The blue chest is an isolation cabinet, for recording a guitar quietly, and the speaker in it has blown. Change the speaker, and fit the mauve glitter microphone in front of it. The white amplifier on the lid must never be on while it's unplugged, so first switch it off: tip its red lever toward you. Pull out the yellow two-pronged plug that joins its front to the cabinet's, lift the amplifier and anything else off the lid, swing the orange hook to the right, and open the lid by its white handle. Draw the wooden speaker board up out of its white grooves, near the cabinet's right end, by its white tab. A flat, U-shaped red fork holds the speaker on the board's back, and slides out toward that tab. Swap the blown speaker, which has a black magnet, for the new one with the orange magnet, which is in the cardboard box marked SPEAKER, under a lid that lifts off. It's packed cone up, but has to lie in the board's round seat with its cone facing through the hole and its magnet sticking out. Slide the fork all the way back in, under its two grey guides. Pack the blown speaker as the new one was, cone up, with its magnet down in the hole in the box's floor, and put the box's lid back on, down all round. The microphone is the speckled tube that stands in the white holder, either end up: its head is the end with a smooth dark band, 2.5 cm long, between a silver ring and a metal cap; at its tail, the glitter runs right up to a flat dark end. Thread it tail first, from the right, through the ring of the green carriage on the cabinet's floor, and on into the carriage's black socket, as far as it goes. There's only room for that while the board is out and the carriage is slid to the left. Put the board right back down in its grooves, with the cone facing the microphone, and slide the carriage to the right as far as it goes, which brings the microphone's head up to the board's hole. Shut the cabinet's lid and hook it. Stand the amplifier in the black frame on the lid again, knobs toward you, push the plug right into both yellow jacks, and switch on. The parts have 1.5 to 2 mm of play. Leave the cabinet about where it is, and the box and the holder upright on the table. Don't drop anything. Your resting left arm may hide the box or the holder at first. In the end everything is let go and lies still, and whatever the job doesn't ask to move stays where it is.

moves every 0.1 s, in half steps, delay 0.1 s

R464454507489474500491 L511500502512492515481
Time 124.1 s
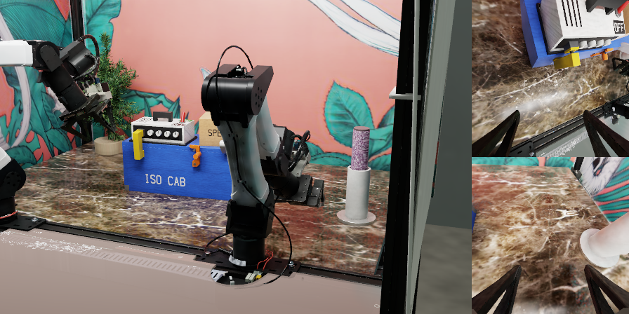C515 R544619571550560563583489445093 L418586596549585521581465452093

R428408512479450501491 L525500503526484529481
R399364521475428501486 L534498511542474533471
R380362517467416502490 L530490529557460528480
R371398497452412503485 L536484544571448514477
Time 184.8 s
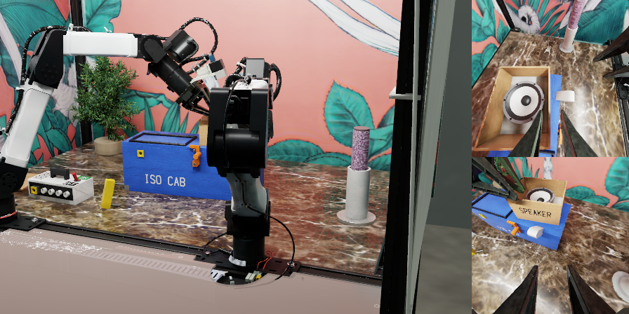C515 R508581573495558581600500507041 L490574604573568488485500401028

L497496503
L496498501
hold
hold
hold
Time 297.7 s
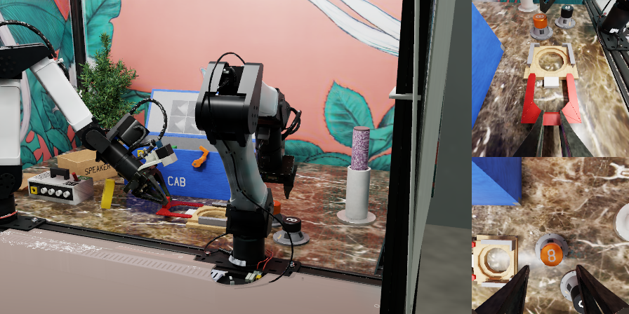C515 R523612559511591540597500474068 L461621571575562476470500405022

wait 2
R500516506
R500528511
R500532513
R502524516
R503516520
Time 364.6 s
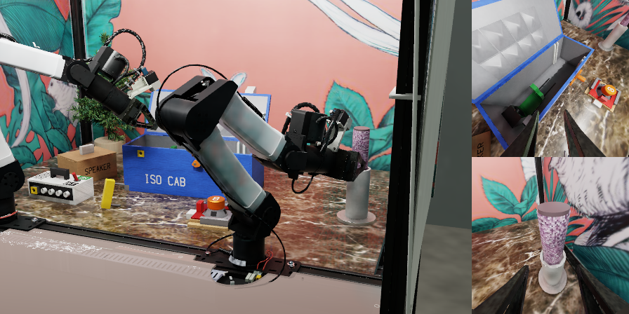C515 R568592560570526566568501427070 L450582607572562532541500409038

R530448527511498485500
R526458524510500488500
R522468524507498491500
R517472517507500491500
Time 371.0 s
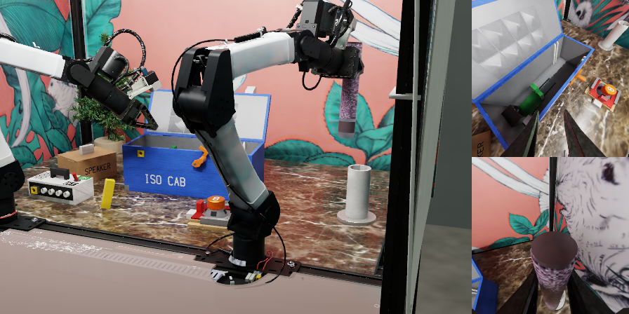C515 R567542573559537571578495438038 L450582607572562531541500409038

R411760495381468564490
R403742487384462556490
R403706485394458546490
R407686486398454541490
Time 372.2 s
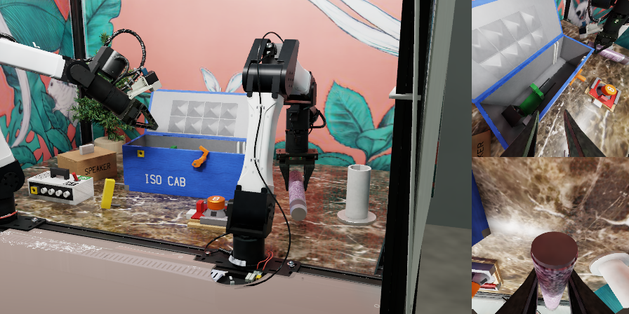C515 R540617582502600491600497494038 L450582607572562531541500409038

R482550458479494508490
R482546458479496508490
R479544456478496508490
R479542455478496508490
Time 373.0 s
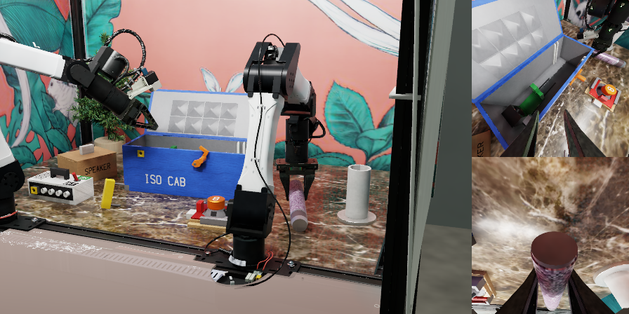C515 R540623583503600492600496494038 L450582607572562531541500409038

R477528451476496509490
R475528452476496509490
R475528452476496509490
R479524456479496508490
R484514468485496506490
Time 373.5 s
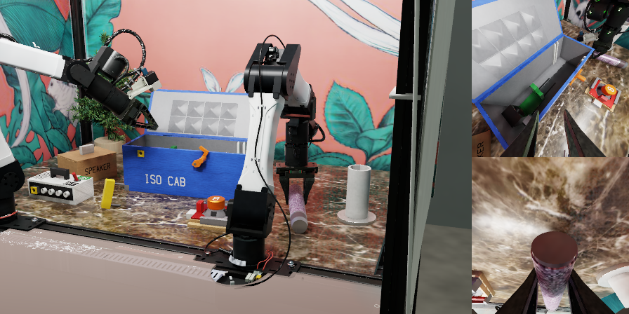C515 R539626579501599485600498495038 L450582607572562531541500409038

R490504485493498503490
R491500488494498502490
R491500488495498504490
R492500490495498504490
R492500490
R495500493
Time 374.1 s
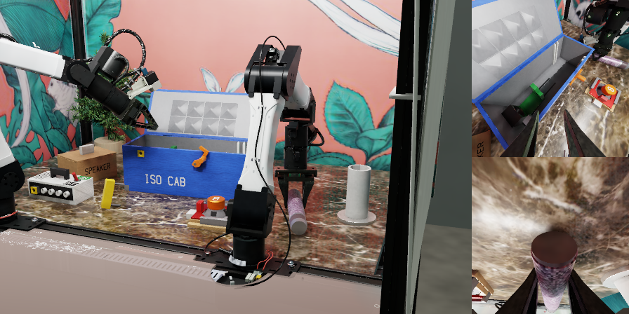C515 R539627578501599484600498496038 L450582607572562531541500409038

R497500497
R497500497495500504529
R497500497497500503529
R500500500498500501526
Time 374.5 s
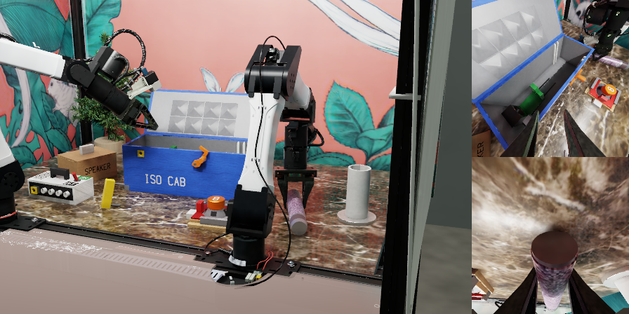C515 R538627576500598481600499497065 L450582607572562531541500409038

R504496509
R505494513506502498500
R508496514506502498500
R508496514506502498500
R507496512506502498500
R507496512506502498500
R507496512506502498500
R505496513
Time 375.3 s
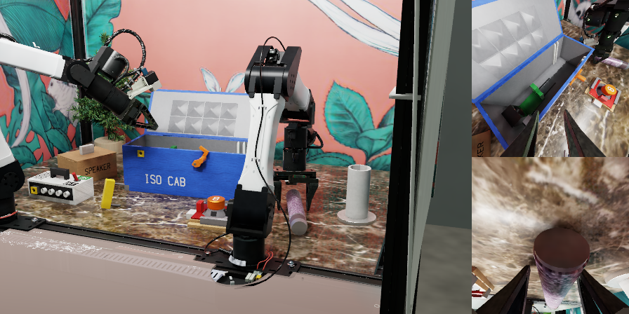C515 R538627576500598480600500497065 L450582607572562531541500409038

R504496509
R501498504
hold
hold
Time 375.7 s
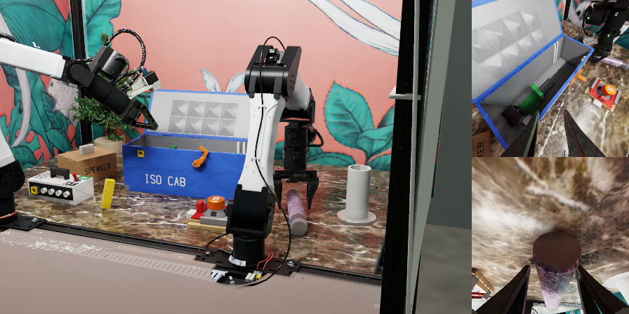C515 R538627578501598482600499497065 L450582607572562531541500409038

hold
R499464498
R499430498
R499418498
R497418493
R492436462519502506500
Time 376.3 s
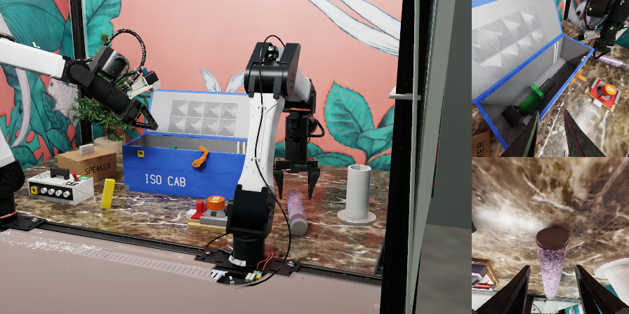C515 R539618580501599484600498497065 L450582607572562531541500409038

R489452438539502513500
R492456422558502512505
R498458437573498507505
R499464458582492497500
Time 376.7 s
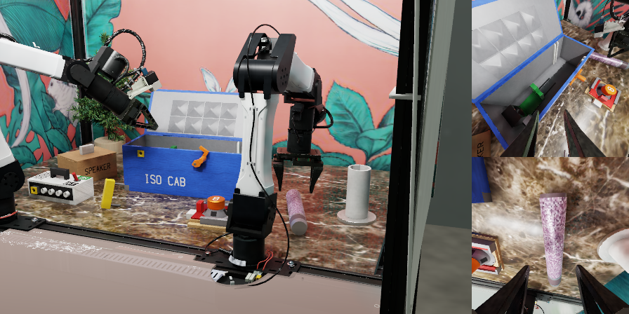C515 R538611565496600505600504491070 L450582607572562531541500409038

R498470467584490490500
R500494483568490487500
R501514497553488487500
R503516514533488490500
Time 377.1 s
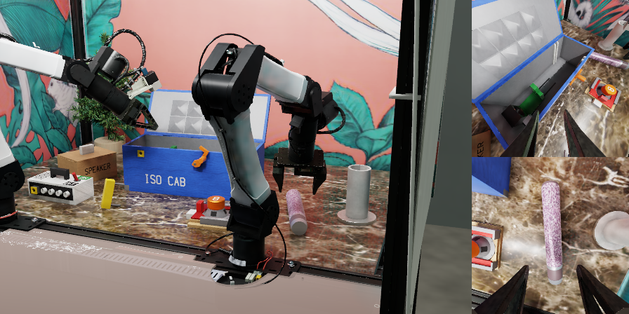C515 R537609556501594535600503491070 L450582607572562531541500409038

R503508520521490492500
R508494522516492492500
R506492517513494495500
R502496510509494496500
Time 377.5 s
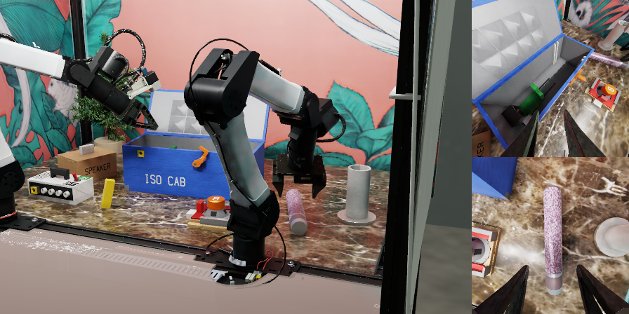C515 R537611558502590543600501494070 L450582607572562531541500409038

R500498506507496497500
R500500504506496498500
hold
hold
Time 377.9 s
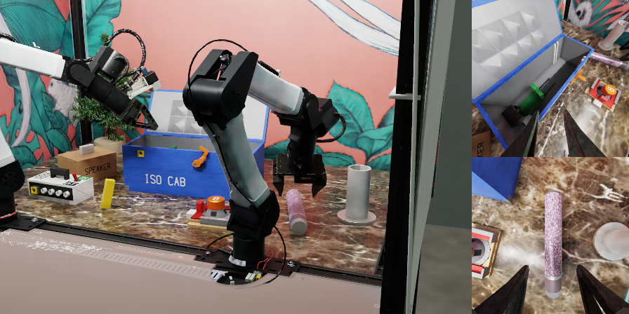C515 R537611558502589546600500496070 L450582607572562531541500409038

hold
hold
hold
R500516500
R502530499
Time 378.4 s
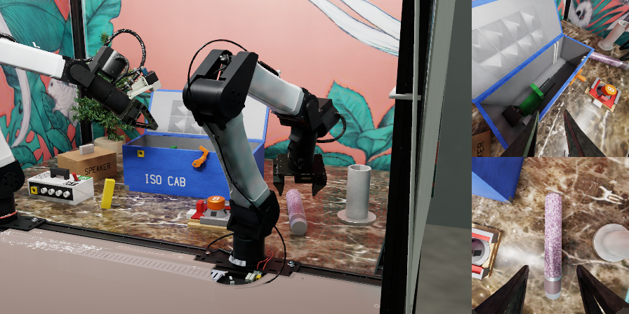C515 R537611559502589546600500497070 L450582607572562531541500409038

R503544501
R506548504
R507530506
R508524510
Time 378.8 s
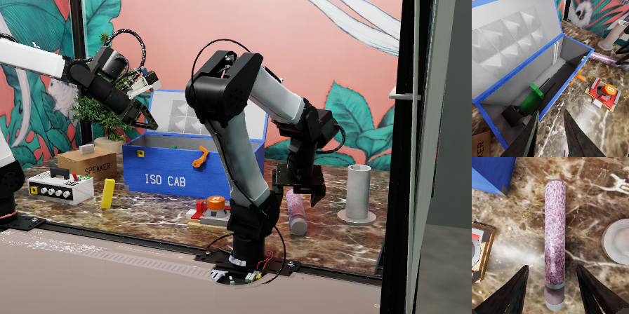C515 R537619558500590545600501497070 L450582607572562531541500409038

R508520510
R507520506
R503522503
R504518505
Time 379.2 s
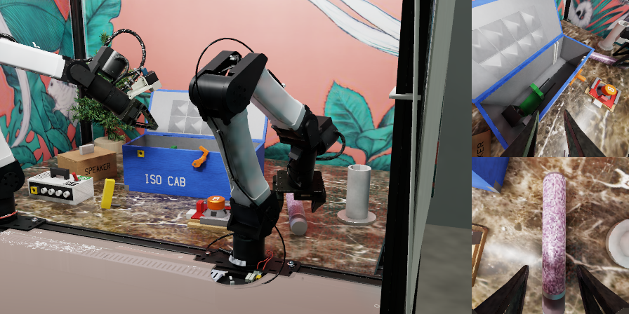C515 R537621558502589546600500497070 L450582607572562531541500409038

R503520503
R503520501
R503520503
R501522504
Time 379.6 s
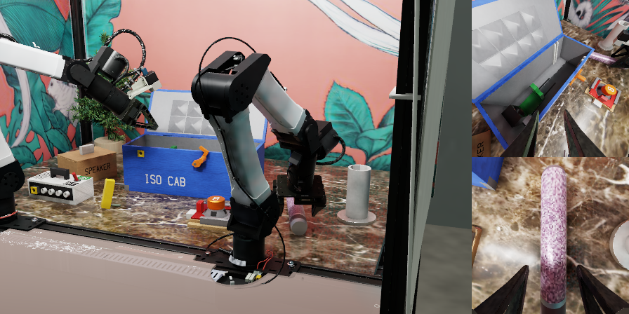C515 R538624558502589546600500497070 L450582607572562531541500409038

R501516504
R501510502
R501504504
R501504502
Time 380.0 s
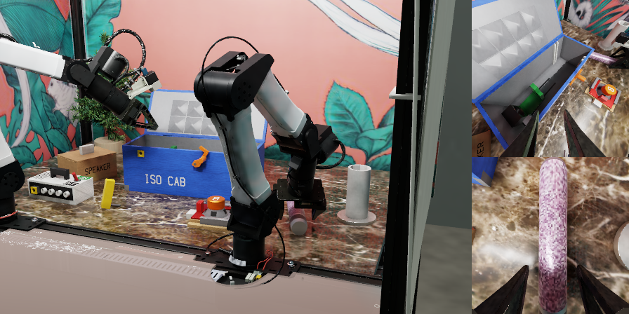C515 R538625559502589546600499496070 L450582607572562531541500409038

R498506501
R497506499
R497504499
hold
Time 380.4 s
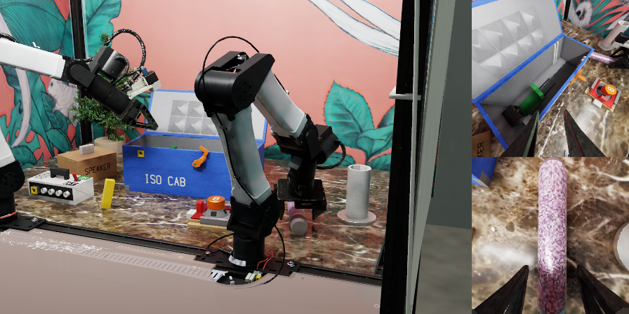C515 R538626559502589546600500496070 L450582607572562531541500409038

hold
hold
R500500500500500500460
R500500500500500500460
R500500500500500500460
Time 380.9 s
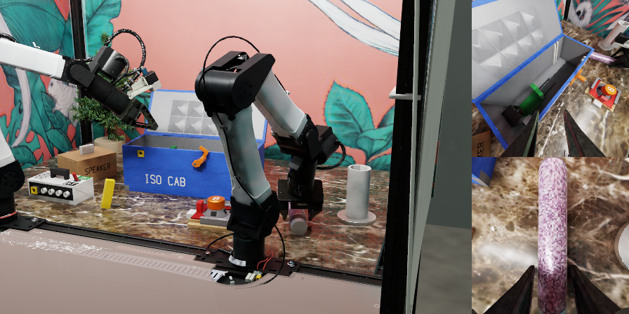C515 R538626559502589546600500496038 L450582607572562531541500409038

R500500500500500500463
R500500500500500500463
R500500500500500500463
hold
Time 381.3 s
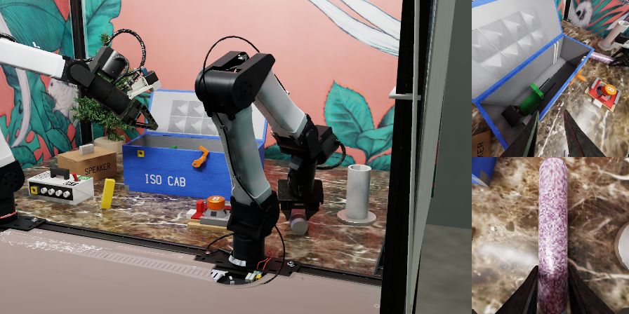C515 R538626559502589546600500496038 L450582607572562531541500409038

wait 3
R500472500
R500444500
R500406500500496500490
R502378506501492497490
R498362505500484500490
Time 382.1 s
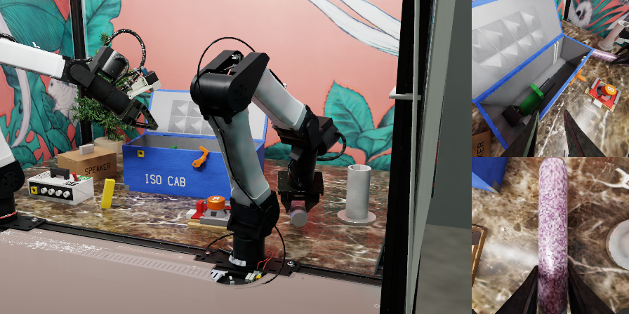C515 R539615560502588547600499498038 L450582607572562531541500409038

R489360498497480503490
R479360491493476505490
R476362488494474507490
R469374490492470507490
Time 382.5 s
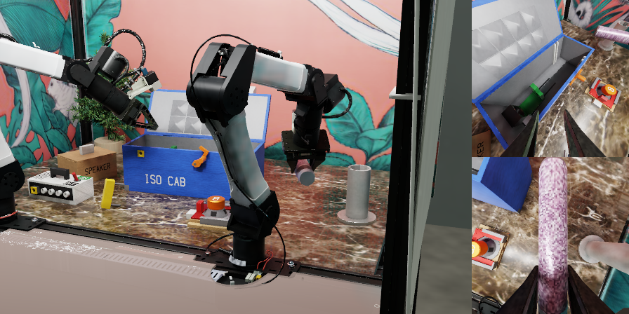C515 R540591562500588548600496507038 L450582607572562531541500409038

R463386497491468510490
R447408513493458509490
R435424531493448509490
R413452554495436508490
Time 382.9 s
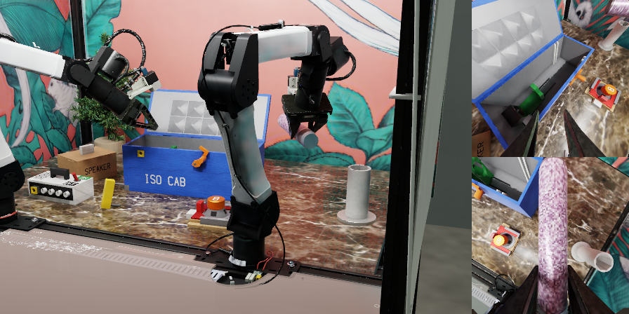C515 R536575566491589545597497525038 L450582607572562531541500409038

R407470571498430507490
R401484584502428506490
R404486592505428502490
R406486597511432500490
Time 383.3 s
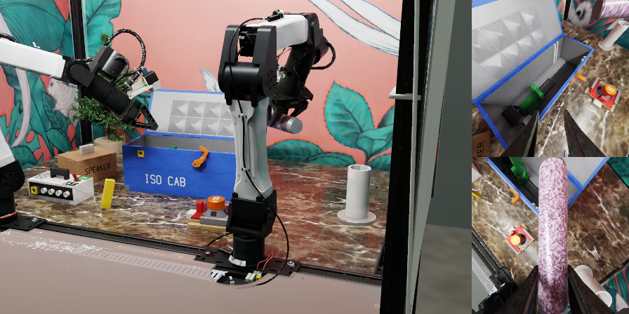C515 R522573581473589536581501559038 L450582607572562531541500409038

R409486598513436501490
R410496596514440503490
R412504595512444504490
R413524593507446506490
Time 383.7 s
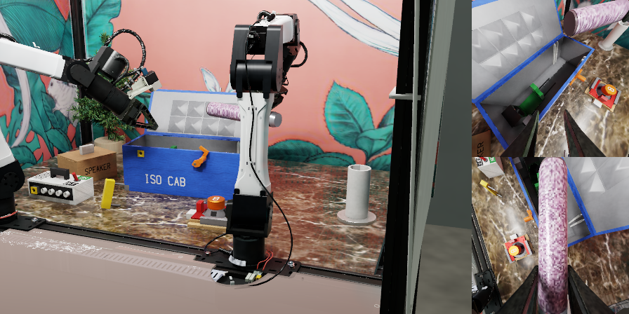C515 R510574596464588530561498580038 L450582607572562531541500409038

R415534592503448507490
R421550581499452509490
R424558571495454508490
R446552539495468510490
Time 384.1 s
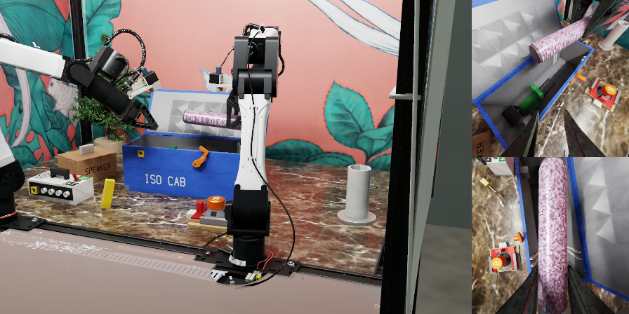C515 R497585614455587518536499593038 L450582607572562531541500409038

R463542516500480511490
R482536492500490511490
R489534493504494511490
R492508501510496509490
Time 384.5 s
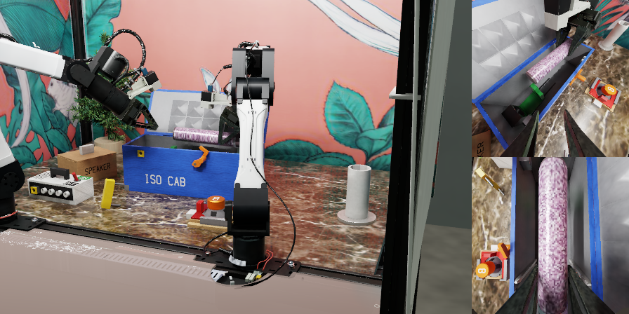C515 R493598616451587509528506596038 L450582607572562531541500409038

R493482505514498508490
R496466506514498503490
R494466502511498502490
R494466502510500503490
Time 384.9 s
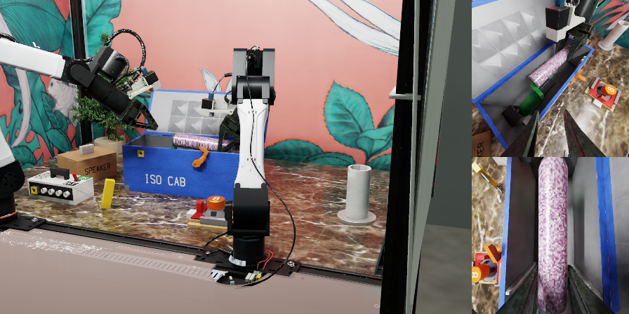C515 R493600616449586510528505596038 L450582607572562531541500409038

R494466502510500503490
R496468500508500504490
R494478496
R496492495
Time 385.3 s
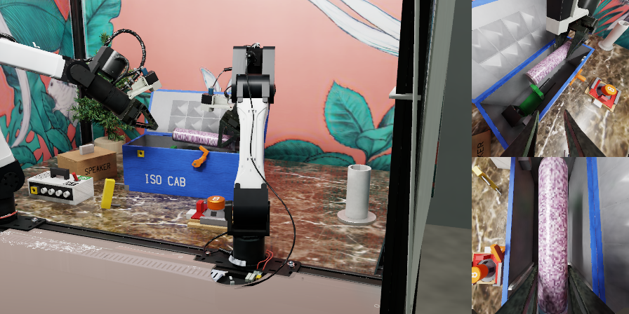C515 R492595617449585515527500596038 L450582607572562531541500409038

R498502494
R499504496
R499504496
R501504497
R502504499
hold
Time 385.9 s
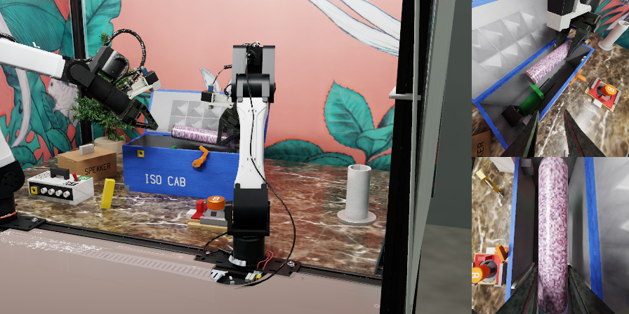C515 R492595616448584514527500596038 L450582607572562531541500409038

hold
hold
R501504502
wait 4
R506504498
R511506496499500496490
R511506496
R517508494
R521510492497500493490
R521510492497500493490
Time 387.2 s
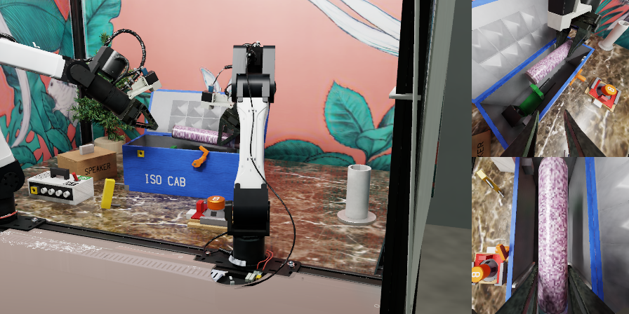C515 R493595616448584515527500596038 L450582607572562531541500409038

R516510492497500493490
R514510492497500493490
R513510495499500492490
R513510495500500494490
R513510495500500494490
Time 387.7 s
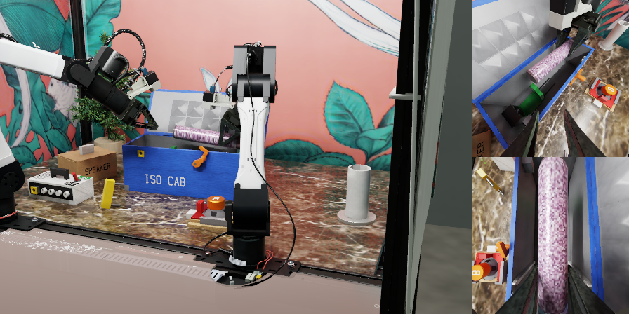C515 R493595616448585514527501596038 L450582607572562531541500409038

R511508494
R509502495
R503498497
R502494499
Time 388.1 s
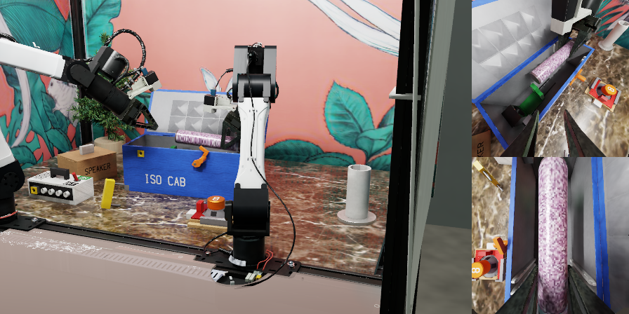C515 R495597615450586512527502596038 L450582607572562531541500409038

R500492500
R498490501
R498490501
R498492501
R499496503
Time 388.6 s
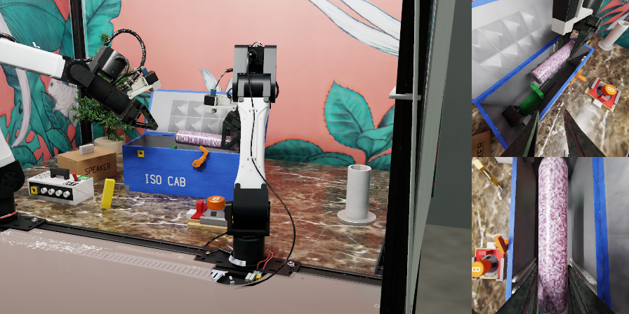C515 R495596615451586513527501596038 L450582607572562531541500409038

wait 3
R500508500497500499490
R500512500
R500518500
R501524502497500497490
R502528499
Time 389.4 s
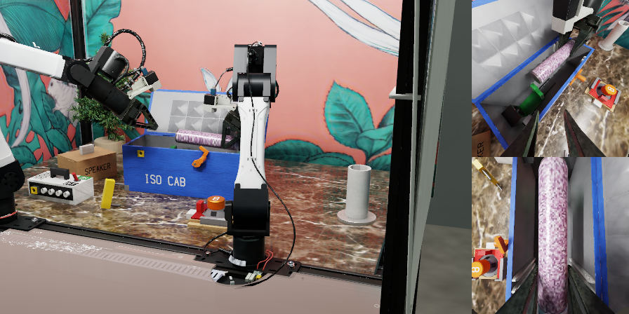C515 R495597615451586513527501596038 L450582607572562531541500409038

R501530502496500495490
R500538500495500493490
R501540502497500493490
R501548502495500491490
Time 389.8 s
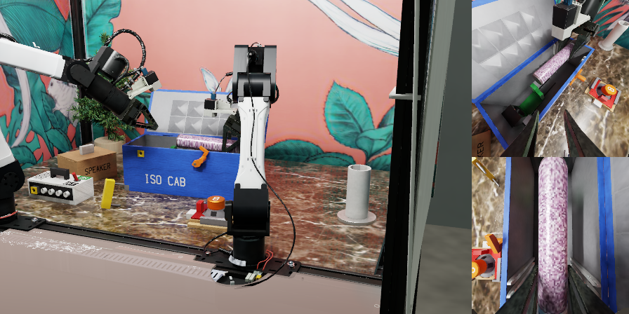C515 R496601615453587513527501596038 L450582607572562531541500409038

R501550502496500489490
R501552504495500487490
R501556502493500488490
R499550503494502489490
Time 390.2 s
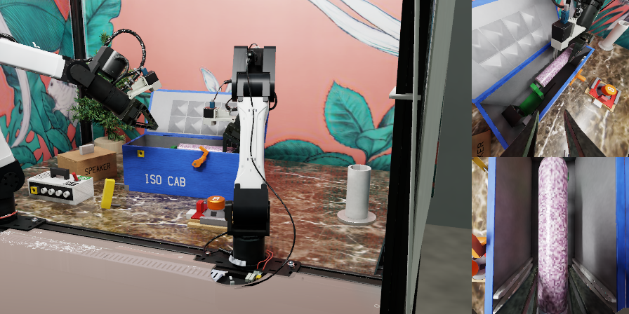C515 R496605615456589512527500596038 L450582607572562531541500409038

R499548503494502489490
R498548501493502492490
R498544501493502492490
R497542499492502495490
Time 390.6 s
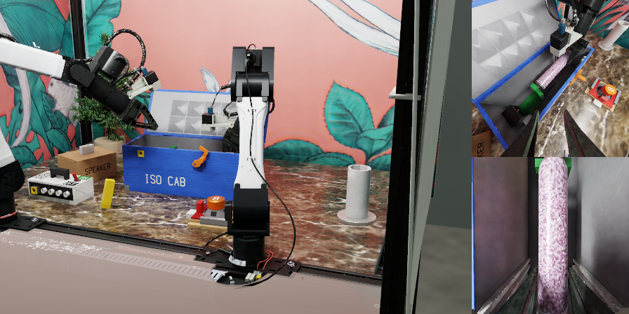C515 R496608615459590513527499596038 L450582607572562531541500409038

R497542499492502495490
R495542498492502496490
R495542498492500496490
R493542498490500497490
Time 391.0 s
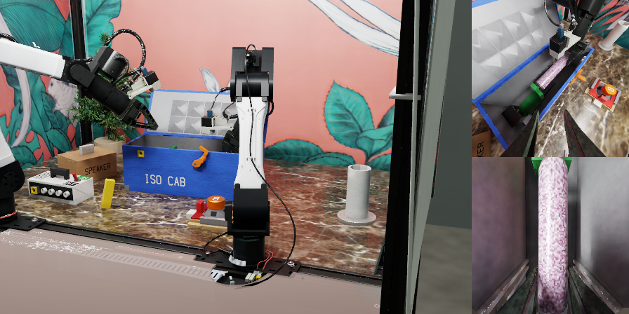C515 R496611615460591513527498596038 L450582607572562531541500409038

R493536498490500497490
R493534498490500497490
R493532498491500499490
R493532498491502499490
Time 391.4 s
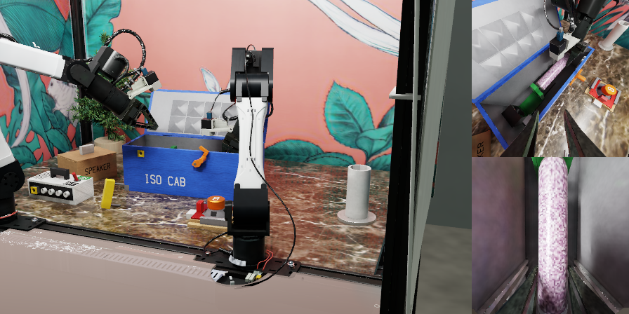C515 R496611615461591513527498596038 L450582607572562531541500409038

R493532498493502498490
R493532498491500499490
R494528496493500498490
R497518497
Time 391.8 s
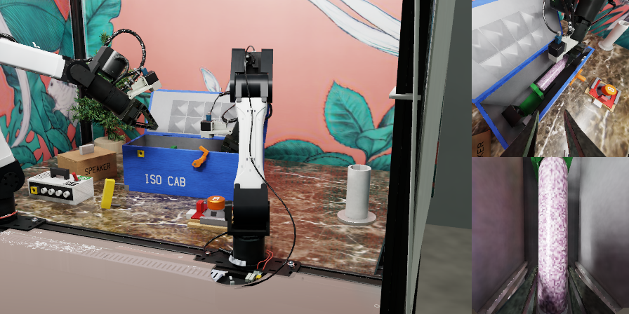C515 R495615615461591510527501596038 L450582607572562531541500409038

hold
hold
hold
hold
